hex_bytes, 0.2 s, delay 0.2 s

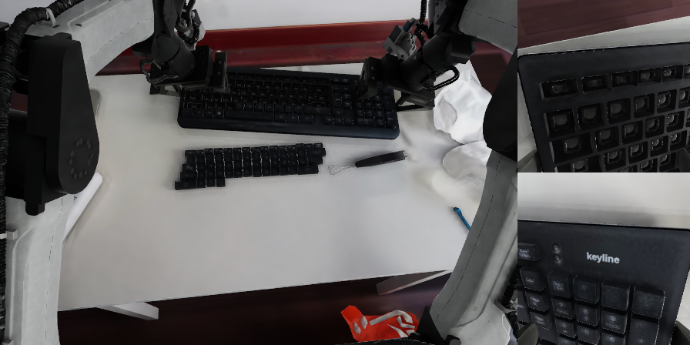R 256 570 427, -32 94 10, 95 32 -2, 94. L -85 566 439, 31 94 17, 95 -29 -9, 94. Camera 608, 4 90 42, 100 -4 0

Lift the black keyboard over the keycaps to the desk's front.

7FD7F07DF8047FF7F50007EB7D97FA8217F87E6000
